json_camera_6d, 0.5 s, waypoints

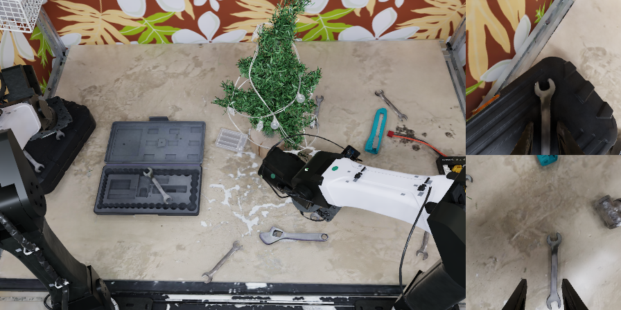R 201 81 862, 38 5 92, 72 61 -33, 36. L -441 -85 967, -24 -4 97, 87 -45 20, 21. Camera 853, -4 -51 -86
{"right": {"position": [0.201, 0.081, 0.862], "rotation": [0.582, -0.789, -0.197, 0.719, 0.612, -0.329], "gripper": 0.036}, "left": {"position": [-0.441, -0.085, 0.967], "rotation": [-0.430, -0.892, -0.143, 0.870, -0.451, 0.200], "gripper": 0.021}}

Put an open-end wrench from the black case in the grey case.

{"right": {"position": [0.210, 0.092, 0.871], "rotation": [0.563, -0.802, -0.200, 0.706, 0.592, -0.387], "gripper": 0.036}, "left": {"position": [-0.435, -0.067, 0.975], "rotation": [-0.437, -0.896, -0.082, 0.870, -0.444, 0.213], "gripper": 0.000}}
